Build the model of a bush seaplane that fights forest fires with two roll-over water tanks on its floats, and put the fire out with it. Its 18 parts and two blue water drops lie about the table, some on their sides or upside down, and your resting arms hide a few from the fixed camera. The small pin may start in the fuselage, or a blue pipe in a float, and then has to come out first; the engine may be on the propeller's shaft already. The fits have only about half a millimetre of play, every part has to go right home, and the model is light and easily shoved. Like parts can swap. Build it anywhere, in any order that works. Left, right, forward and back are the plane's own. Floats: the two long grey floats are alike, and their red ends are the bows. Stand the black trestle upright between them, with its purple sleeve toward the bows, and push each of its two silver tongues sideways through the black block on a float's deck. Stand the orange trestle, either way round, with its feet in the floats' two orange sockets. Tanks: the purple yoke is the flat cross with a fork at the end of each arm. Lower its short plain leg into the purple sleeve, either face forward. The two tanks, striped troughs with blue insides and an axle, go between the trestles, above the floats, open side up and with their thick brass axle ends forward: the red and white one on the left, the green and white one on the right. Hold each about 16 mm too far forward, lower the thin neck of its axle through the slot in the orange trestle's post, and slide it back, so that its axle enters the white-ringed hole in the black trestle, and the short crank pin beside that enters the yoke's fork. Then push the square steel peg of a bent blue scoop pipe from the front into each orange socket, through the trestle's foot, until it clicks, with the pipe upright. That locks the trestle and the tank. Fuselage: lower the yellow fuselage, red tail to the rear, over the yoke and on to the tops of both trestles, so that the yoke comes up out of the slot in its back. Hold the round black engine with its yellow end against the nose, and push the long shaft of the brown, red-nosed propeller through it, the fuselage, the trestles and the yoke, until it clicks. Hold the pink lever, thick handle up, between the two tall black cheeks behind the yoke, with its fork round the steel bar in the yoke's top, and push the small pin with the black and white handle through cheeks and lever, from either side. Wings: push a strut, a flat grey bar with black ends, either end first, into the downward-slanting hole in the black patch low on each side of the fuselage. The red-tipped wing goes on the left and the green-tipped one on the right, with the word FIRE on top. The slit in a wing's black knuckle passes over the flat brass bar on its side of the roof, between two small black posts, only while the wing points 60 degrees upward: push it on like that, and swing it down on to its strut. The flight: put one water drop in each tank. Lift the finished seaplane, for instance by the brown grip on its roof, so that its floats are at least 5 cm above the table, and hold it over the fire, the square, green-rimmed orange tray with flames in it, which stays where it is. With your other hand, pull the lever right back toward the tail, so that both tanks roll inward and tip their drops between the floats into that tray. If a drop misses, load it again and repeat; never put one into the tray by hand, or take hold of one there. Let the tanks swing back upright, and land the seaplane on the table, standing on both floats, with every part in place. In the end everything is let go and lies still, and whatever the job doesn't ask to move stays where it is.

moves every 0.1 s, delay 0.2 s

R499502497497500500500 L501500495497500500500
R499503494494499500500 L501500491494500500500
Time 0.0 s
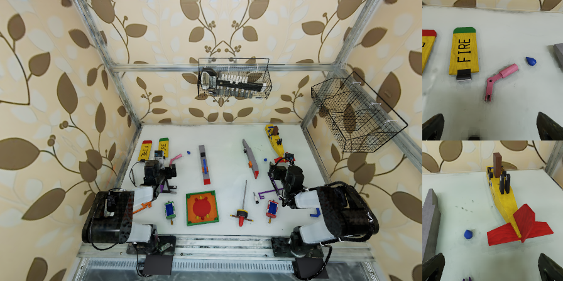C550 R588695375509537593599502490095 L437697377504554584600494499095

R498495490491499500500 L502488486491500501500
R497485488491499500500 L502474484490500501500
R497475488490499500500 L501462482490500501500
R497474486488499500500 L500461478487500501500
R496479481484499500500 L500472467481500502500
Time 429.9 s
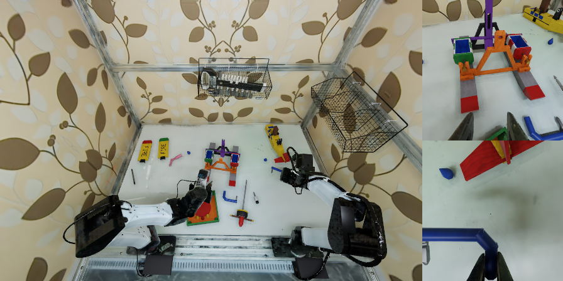C550 R590703361492586551594524475011 L494688348536543583592495462033

R467465539523473496490 L502489505503500496500
R467463537524473496490 L501490504503500496500
R466462536524473497490 L501490504503499496500
R466462534524473497490 L501490504503499496500
R465461533525473497490 L501490504503499496500
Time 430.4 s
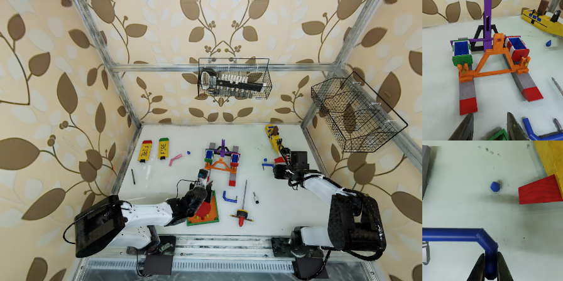C550 R579699369477577559597520512011 L495688348537542583592495461033

R464460530525474497490 L501490504503499496500
R463460529526474497490 L501490504503499496500
R462459527526474497490 L500490504503499497500
R462459526527474497490 L501490504503499497500
R462458523527474498490 L500491504502499497500
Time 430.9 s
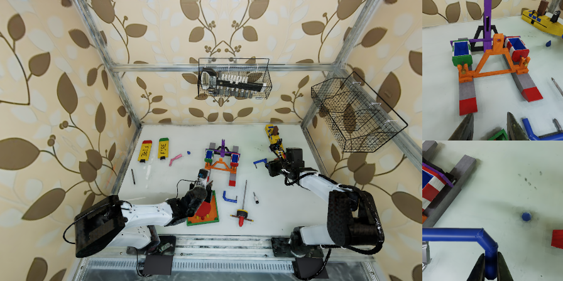C550 R569694374464569562591512539011 L495688348537542583592495461033

R462457522527474498490 L500491504502499497500
R462456519528475498490 L500491504502499497500
R461456517528475498490 L500491504502499497500
R461457514529475498490 L500491504502499497500
R461457513529475498490 L500491504502499497500
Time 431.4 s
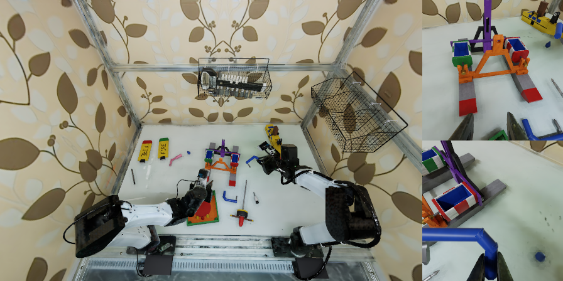C550 R556688378448558563575495566011 L495687348537542583592494461033

R461457511529476499490 L501491503502500497500
R461456510529476499490 L502492502502500497500
R462455508530476500490 L502493501
R463456506530476500490 L502495501
R463456503530477500490 L501496500
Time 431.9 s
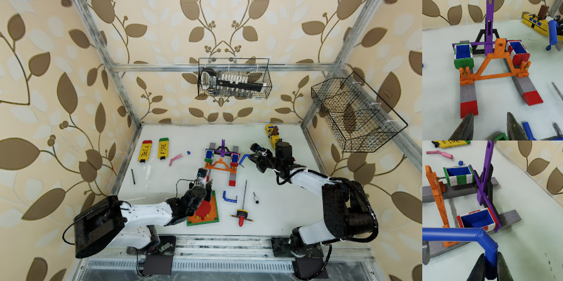C550 R545683378435548559556478580011 L494686349537540584592493462033

R463457501530477500490 L501496500
R463457499531477501490 L501496500
R464458498531478501490 L501497500
R465459495531478501490 L501497500
R465458494531478502490 L501497500
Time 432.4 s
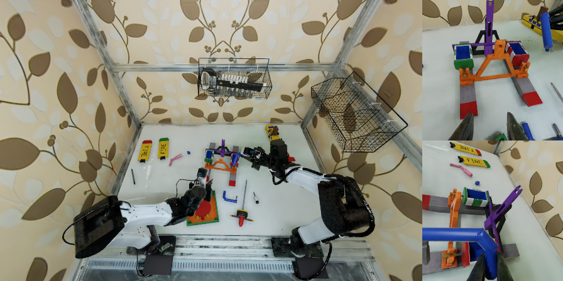C550 R534677377423537552534456583011 L495686349537540584592493462033

R466458492532478502490 L501497500
R467459491531479502490 L501497500
R468460489531479503490 L501497500
R469461488532479503490 L501497500
R471462486532480504490 L501498500
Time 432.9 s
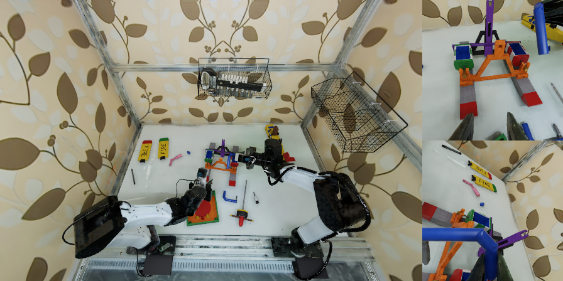C550 R523671373413527541514434574011 L495686349538540584592493462033

R471463484532480504490
R472463483532480505490
R473464482532480505490
R475465481532481506490
R475466480532482506490
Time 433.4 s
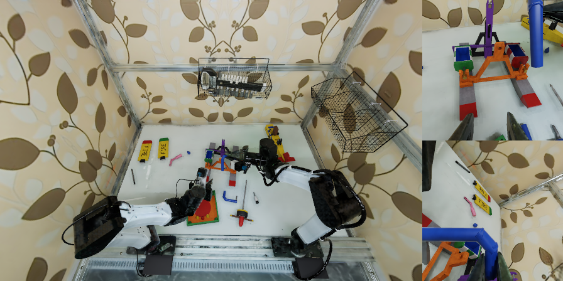C550 R514666368405517527500416554011 L495685349538539584592492462033

R476470482531483507490
R477475484530484507490
R480492492525488507490
R482507498520491507490
R487506501516493506490
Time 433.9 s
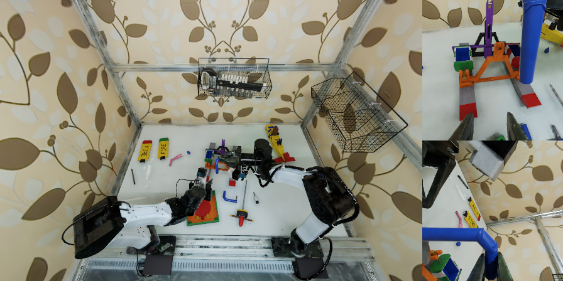C550 R505663361401509511495404526011 L495685349538539584592492462033

R490509501512495506490
R492506499511496506490
R493509498509496505490
R494510497507497504490
R495506497507497504490
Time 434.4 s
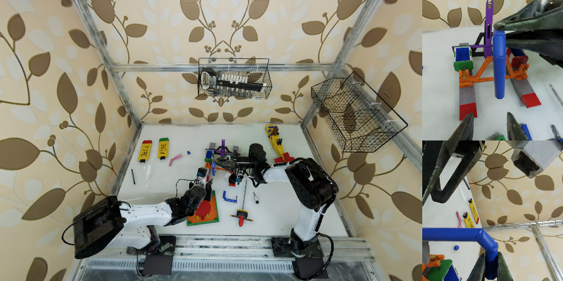C550 R502674363401506509496402519011 L495685349538539584592492462033

R495502497506497504490
R495501497505497503490
R496500497504497503490
R496500496504497503490
R496501496503497502490
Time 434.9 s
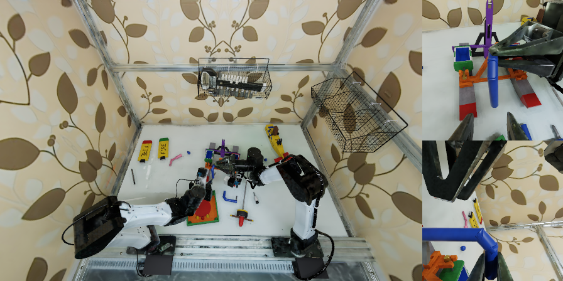C550 R501679364401506509496402519011 L495685349538539584592492462033

R496501496503497502490
R496499496503497502490
R496497496503497502490
R497495496504497503490
R497494496504497503490
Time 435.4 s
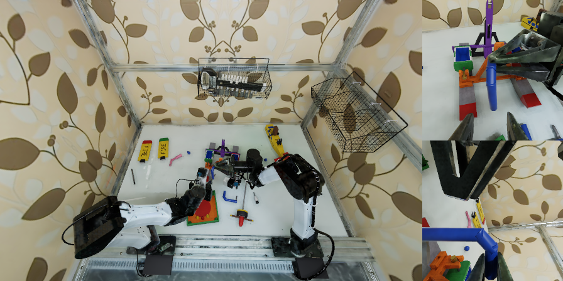C550 R501682363401506508495402520011 L495685349538539584592492462033

R497494496504497503490
R497493496503497502490
R497493496503497502490
R497493496503497502490
R497493496503497502490
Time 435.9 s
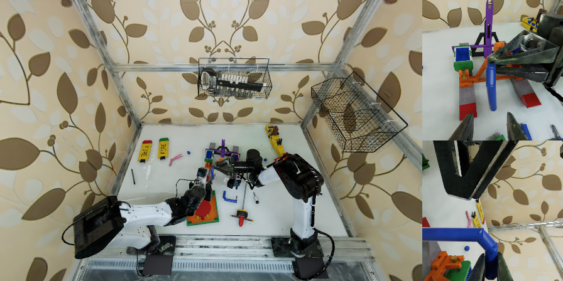C550 R501682363401506508496402519011 L495685349538539584592492462033

R497493496503497502490
R497493496503497502490
R497493497503498502490
R498494498503498502490
R499495500502499502490
R499495500
R499496501
R499497501
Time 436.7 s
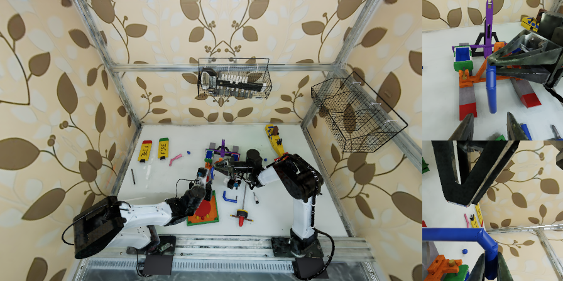C550 R500681362400505506496402517011 L495685349538539584592492462033

R499498501
R499498501
R499498501
R499498501
R499498501
R499498501
R499498501
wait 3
L503501504501500501500
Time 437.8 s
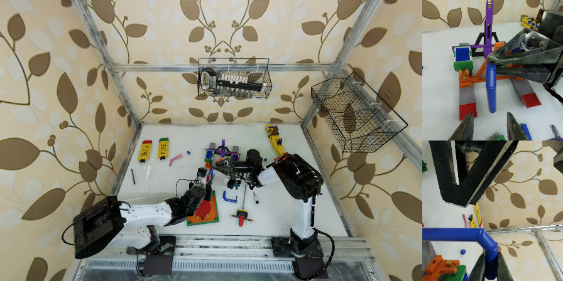C550 R500681362400504506497401516011 L495685349538539584592492462033

L505502508502499501500
L506503511
L506499513
L506494514503499498500
L507494513503499498500
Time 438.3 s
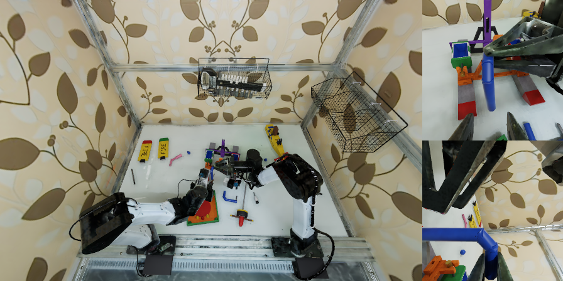C550 R500681363400504506497401517011 L496689350537541583592495462033

L506495510502500498500
L504496510
L503497510501499499500
L503498510
L503497507
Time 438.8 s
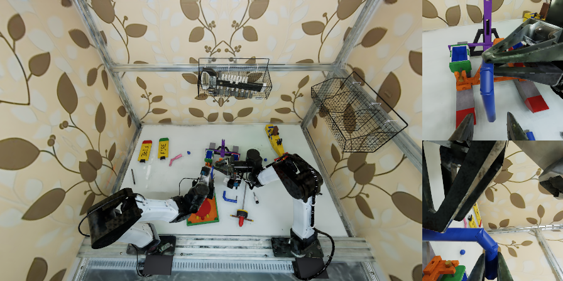C550 R500680363400504506497401517011 L497690353536540584592496462033

L502496506
L501495505
L501495505
L501495504
L501496504
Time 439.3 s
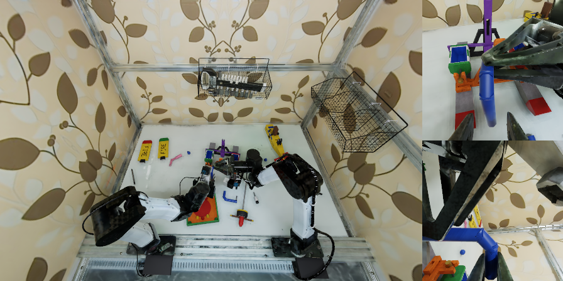C550 R500680363400504506497401517011 L497690354536540584592496462033

L501496504
L501496504
L501496504
L501496504
L501496504
L501497503
L500497503
L500498503
L501498503
L501498502
L501497502
L501497502
L501497502
L500497502
L501497502
L501497502
L500497502
L501497502
L501497502
L501497502
L501497502
L501497502
L500497502
L500499502
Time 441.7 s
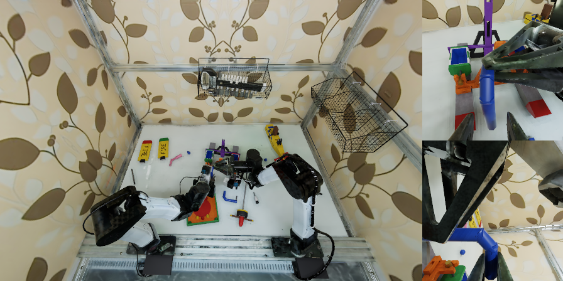C550 R500680363400504506497401517011 L498689355536539584593496462033

L499500501
hold
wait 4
L499500501500500500468
L500500500500500500468
L500500500500500500487
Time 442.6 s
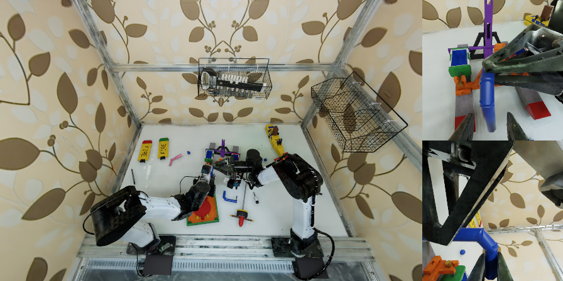C550 R500680363400504506497401517011 L498689355536539585593495463014

L500500500500500500490
L500500500500500500490
L500500500500500500490
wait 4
R500501499500500500514
R500500499500500500509
R504500499500500500507
R508500499
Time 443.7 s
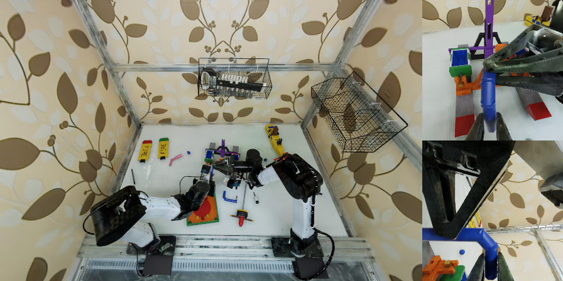C550 R500680363400504506497401516021 L498689355536539585593495463011

R519500499
R528500497500499499500
R539495498498500499500 L500499500
R543487498496501499500 L500497501501499499490
R535481502491502499500 L496496503504497498490
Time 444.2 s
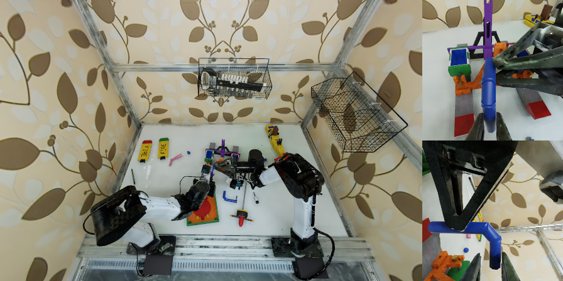C550 R506682363400505506496402519020 L498689355536539584592495462011

R524480504486502498500 L493496505506494497490
R510485508479503497504 L483501508509490498490
R501488511474505496500 L474508508511487499490
R497488514472506495500 L470516509511486500490
R496489514471508495500 L470515511511486500490
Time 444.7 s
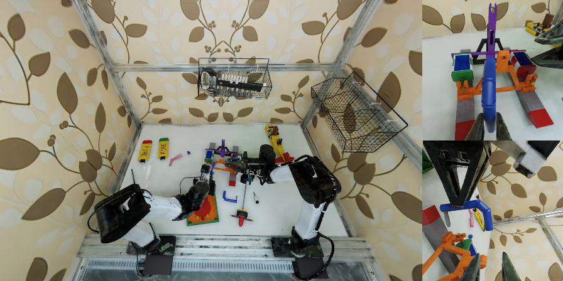C550 R515677366401507509496405531022 L497689357534534588594495466011

R496489512471508495500 L478510515509489499490
R498489511471509494500 L485507516508492498490
R499487510471510494500 L491503514506495498490
R500485508472510494500 L495503511503497499490
R501487505472510494500 L498497507503498498490
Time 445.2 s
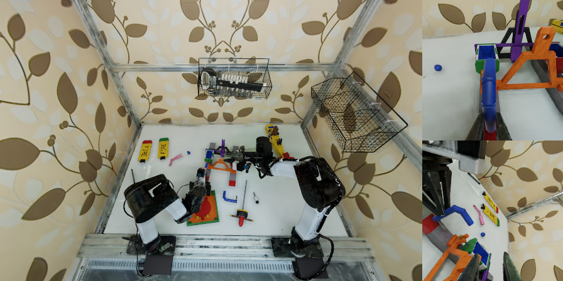C550 R513673372402517513494422562023 L488700362520529594598502478011

R503491504472511494500 L499496504
R507498503472511494500
R509502503473512495500 L498501500
R511506503474512495505 L498502499
R513507503474512495505 L498502499
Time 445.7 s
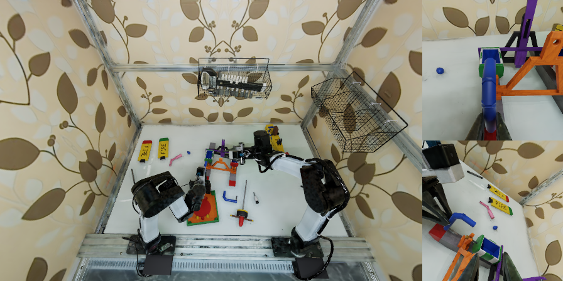C550 R513671374405527515497443582023 L489698364520526595598500480011

R513506503475512495500 L498502499
R513507502475512495500 L497503499
R514509501475513495500 L498503499
R515511500475513495500 L498503499
R514510501476513495500 L497503499
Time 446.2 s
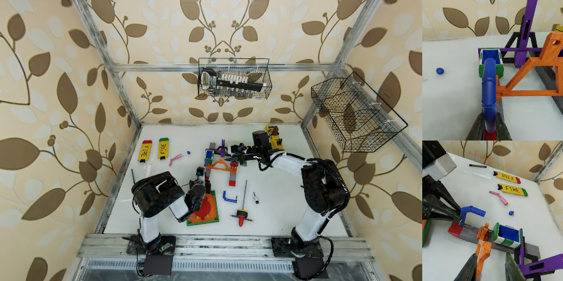C550 R515677374409538516504471596027 L489698364520525595598500480011

R512509502477513495500 L498502499
R505508503483511496500 L498502499
R500508503488508497500 L497502499
R497508503491506498500 L497502499
R496507503494504498500 L498502499
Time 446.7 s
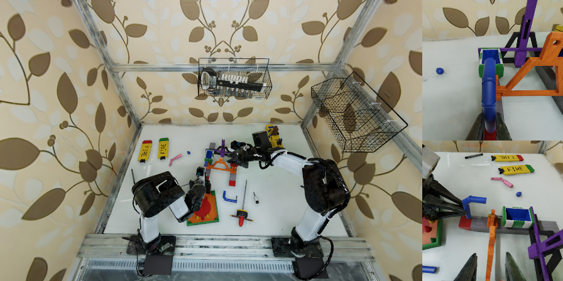C550 R518681374414548517517497598027 L489698364520525595598500480011

R494504503496503499500 L498502499
R494503503 L497502499
R493502503499501500500 L497502499
R494501504 L497502499
R496498505 L498502499
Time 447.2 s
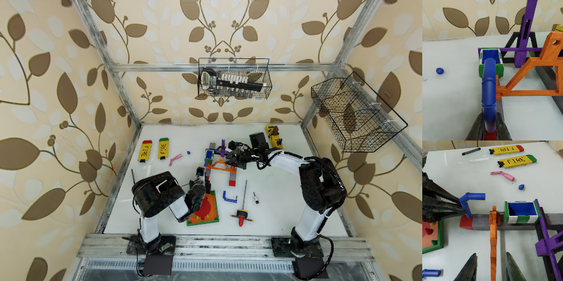C550 R516684373415550515519503598027 L489698364520525595598500480011

R498496505 L498502499
R498494506 L498502499
R498494505 L498502499
R498494505 L497502499
R499494505 L498502499
